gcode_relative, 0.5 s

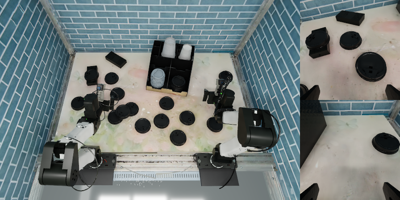R 381 -338 74, 89 -5 -46, -4 -100 4, 94. L 327 288 101, 87 -4 -50, -11 -99 -11, 94. Camera -139 46 936, 47 -1 -88, 0 -100 1

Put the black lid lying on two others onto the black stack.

T2 G91 G1 X-40.6 Y-39.8 Z1.7 A-1.3 B7.5 C-13.5 S94.2
